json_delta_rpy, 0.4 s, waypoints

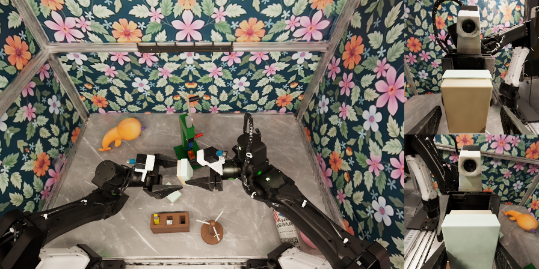R 199 -24 325, 2 99 -16, 99 0 13, 52. L 195 8 317, -5 -98 17, -99 3 -11, 70. Camera -125 -60 885, 64 0 -77, -1 -100 -1

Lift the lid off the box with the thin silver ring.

{"right": {"position": {"x": -0.1, "y": -0.1, "z": -0.4}, "rotation": {"roll": -0.1, "pitch": 0.1, "yaw": 0.0}, "grip": 0.53}, "left": {"position": {"x": 3.8, "y": 0.9, "z": 2.9}, "rotation": {"roll": -0.7, "pitch": -1.1, "yaw": 1.4}, "grip": 0.75}}
